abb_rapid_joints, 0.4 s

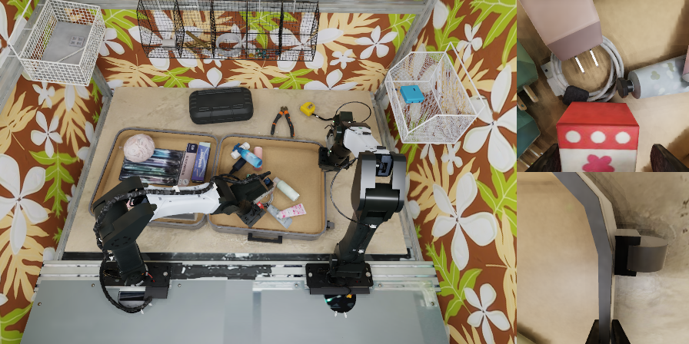R joints -3 107 73 -52 -9 3, 354 -294 52, 7 15 -99, -8 -98 -15, 9. L joints -61 103 63 -27 -4 -11, 202 -40 48, 24 -31 -92, -76 -65 2, 69. Camera -150 -43 958, 47 -2 -88, 0 -100 2
T_ROB_R: MoveAbsJ [-2.8,107.1,73.4,-51.8,-9.2,3.0], vmax, fine, tool0;
T_ROB_R: g_MoveTo 9.1;
T_ROB_L: MoveAbsJ [-61.2,103.1,63.0,-26.7,-4.0,-11.0], vmax, fine, tool0;
T_ROB_L: g_MoveTo 69.2;

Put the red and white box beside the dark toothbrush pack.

T_ROB_R: g_MoveTo 4.6;
T_ROB_L: MoveAbsJ [-60.4,105.1,63.3,-26.4,-2.9,-10.8], vmax, fine, tool0;
T_ROB_L: g_MoveTo 69.8;
